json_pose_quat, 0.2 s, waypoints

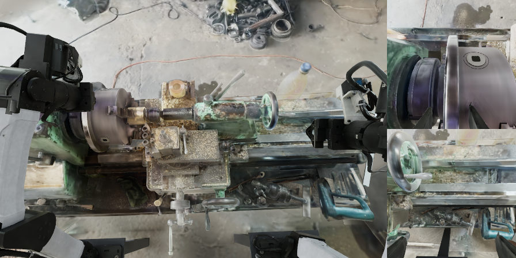R 276 -354 1239, 46 2 -89, 0 -100 -2, 92. L 391 254 1229, 42 2 -91, 1 -100 -1, 36. Camera 70 -24 1766, 39 -1 -92, -4 -100 -1
{"right": {"position": [0.276, -0.354, 1.239], "rotation": [0.011, -0.972, 0.005, -0.237], "gripper": 0.092}, "left": {"position": [0.391, 0.254, 1.229], "rotation": [0.008, -0.976, -0.005, -0.216], "gripper": 0.036}}

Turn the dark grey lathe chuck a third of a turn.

{"left": {"position": [0.396, 0.253, 1.231], "rotation": [0.004, -0.975, 0.003, -0.221]}}
